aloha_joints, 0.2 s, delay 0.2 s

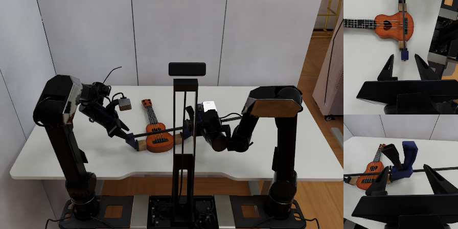R joints 69 99 -21 -59 -52 17, 243 -69 115, 94 24 -24, 25 -97 -1, 89. L joints -9 82 -43 31 -37 58, 198 196 86, 14 -64 -76, -96 -27 5, 59. Camera -661 37 822, 80 0 -60, 0 -100 0
[-0.151, 1.425, -0.755, 0.543, -0.653, 1.010, 0.61, 1.209, 1.736, -0.359, -1.022, -0.912, 0.297, 0.91]

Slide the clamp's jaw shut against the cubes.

[-0.103, 1.369, -1.047, 0.889, -0.669, 1.061, 0.62, 1.299, 1.482, -0.468, -0.647, -0.985, 0.341, 0.93]
